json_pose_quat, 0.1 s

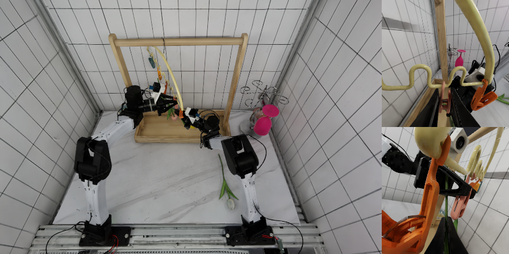R 489 9 255, 35 89 30, 81 -45 37, 3. L 500 17 317, 25 -97 0, -97 -25 -6, 20. Camera -134 -53 879, 64 0 -76, -1 -100 0
{"right": {"position": [0.489, 0.009, 0.255], "rotation": [0.311, -0.412, -0.424, -0.744], "gripper": 0.003}, "left": {"position": [0.500, 0.017, 0.317], "rotation": [0.417, 0.547, -0.450, 0.569], "gripper": 0.020}}

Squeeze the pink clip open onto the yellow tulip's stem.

{"right": {"position": [0.498, 0.012, 0.262], "rotation": [0.257, -0.410, -0.403, -0.777], "gripper": 0.000}, "left": {"position": [0.492, 0.011, 0.314], "rotation": [0.433, 0.548, -0.454, 0.553], "gripper": 0.013}}
